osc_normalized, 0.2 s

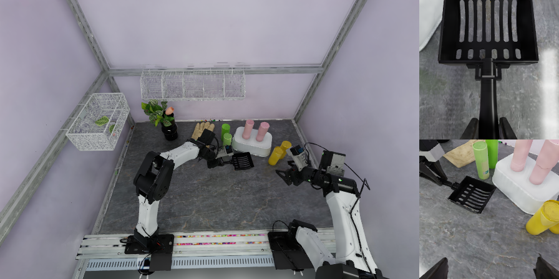R 245 -274 225, 66 45 -60, 55 -84 -3, 74. L 356 -21 87, 7 -63 -77, -100 -10 0, 19. Camera -118 53 870, 63 -1 -78, -2 -100 0

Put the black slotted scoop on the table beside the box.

[0.028, -0.024, -0.032, -0.019, 0.016, -0.033, -0.60, 0.105, -0.140, -0.164, -0.005, -0.028, -0.016, 1.00]
